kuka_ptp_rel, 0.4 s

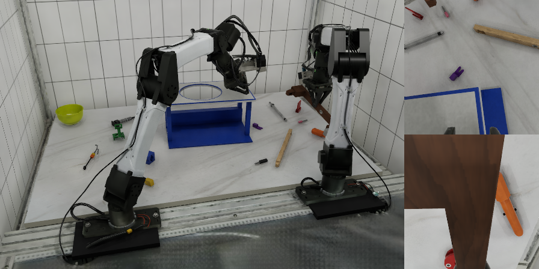R joints -17 101 91 -79 0 -25, 308 -400 147, 0 0 -100, 14 -99 0, 12. L joints -47 125 128 -57 17 55, 333 -137 218, 16 -61 -77, -92 19 -34, 24. Camera -759 259 685, 85 -19 -49, -22 -98 0

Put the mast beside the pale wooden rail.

R: GRIP(0.0)
L: PTP_REL {A1 4.67, A2 -0.18, A3 0.93, A4 0.36, A5 0.69, A6 4.40}
L: GRIP(24.2)
